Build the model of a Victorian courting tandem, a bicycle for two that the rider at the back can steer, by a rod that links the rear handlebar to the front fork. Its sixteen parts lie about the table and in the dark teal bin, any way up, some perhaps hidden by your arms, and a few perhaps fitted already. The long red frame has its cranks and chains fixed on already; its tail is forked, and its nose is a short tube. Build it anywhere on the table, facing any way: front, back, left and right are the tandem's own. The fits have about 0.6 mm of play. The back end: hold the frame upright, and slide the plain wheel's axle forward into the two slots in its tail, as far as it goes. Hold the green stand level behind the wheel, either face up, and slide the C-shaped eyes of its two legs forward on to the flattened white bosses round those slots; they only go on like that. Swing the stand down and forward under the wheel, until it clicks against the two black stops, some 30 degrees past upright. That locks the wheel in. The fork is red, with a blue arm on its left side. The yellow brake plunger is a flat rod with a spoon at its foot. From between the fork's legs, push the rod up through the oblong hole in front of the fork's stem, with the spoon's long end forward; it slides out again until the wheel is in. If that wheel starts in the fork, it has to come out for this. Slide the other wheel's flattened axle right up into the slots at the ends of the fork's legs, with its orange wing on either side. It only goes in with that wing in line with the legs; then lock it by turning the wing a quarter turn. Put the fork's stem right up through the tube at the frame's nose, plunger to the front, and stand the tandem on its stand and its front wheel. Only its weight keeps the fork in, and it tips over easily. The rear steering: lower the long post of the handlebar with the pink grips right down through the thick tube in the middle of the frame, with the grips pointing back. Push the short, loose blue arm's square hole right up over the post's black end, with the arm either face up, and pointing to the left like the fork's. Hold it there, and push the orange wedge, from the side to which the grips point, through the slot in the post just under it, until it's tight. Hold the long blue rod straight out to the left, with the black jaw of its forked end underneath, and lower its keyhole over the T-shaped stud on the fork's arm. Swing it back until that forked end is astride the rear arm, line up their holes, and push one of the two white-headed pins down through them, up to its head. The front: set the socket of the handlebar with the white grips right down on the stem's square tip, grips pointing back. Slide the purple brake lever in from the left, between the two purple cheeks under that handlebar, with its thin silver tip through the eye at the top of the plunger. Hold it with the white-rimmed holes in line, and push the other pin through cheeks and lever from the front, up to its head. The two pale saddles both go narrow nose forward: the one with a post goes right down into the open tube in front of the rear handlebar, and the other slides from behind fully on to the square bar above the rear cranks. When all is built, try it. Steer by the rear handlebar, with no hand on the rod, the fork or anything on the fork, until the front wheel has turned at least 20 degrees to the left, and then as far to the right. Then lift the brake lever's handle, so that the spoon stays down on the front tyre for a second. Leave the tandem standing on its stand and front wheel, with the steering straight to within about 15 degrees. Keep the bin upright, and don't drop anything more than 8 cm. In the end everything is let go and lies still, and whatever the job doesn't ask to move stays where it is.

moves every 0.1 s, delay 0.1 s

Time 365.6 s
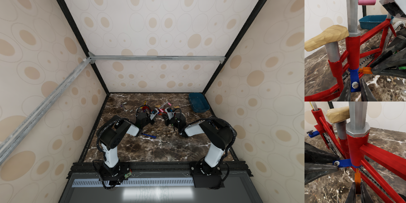C550 R522681358434531568574513566009 L512675359570523568565519426016

R502500499 L502504498
R502500499 L502503498
R502500499 L502504498
L501503499
